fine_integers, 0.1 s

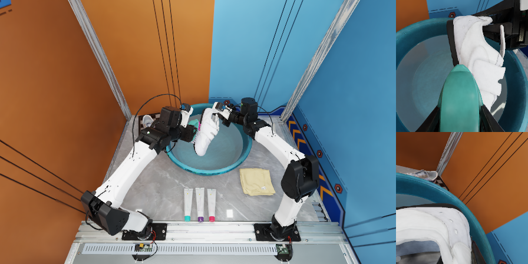R 485 -27 308, 59 77 -24, 75 -41 53, 22. L 355 89 321, 63 -50 -59, -50 -85 19, 44. Camera -124 57 882, 64 1 -77, 1 -100 0
48518,-2696,30767,-17076,-15734,-17874,2197,35530,8897,32136,24347,-5375,11431,4350

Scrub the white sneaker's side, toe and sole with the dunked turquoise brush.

48998,-2389,32887,-16902,-15461,-18731,0,35496,7725,34379,23076,-5707,12453,0
